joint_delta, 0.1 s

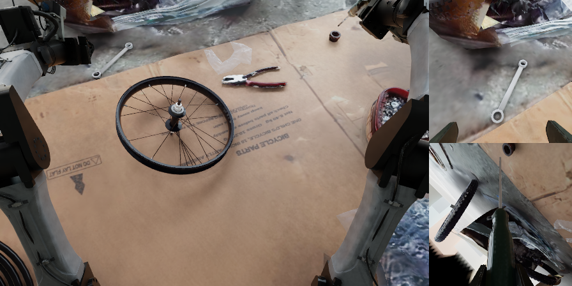R joints -19 133 138 -41 -22 112, 613 -371 268, 83 11 -55, -51 54 -67, 29. L joints 17 133 110 -15 20 9, 622 365 138, 81 -11 -58, -7 -99 8, 85. Camera -1 -5 697, 50 -1 -87, -1 -100 1

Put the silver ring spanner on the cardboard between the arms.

R497497511500494511471 L492540511519473514501
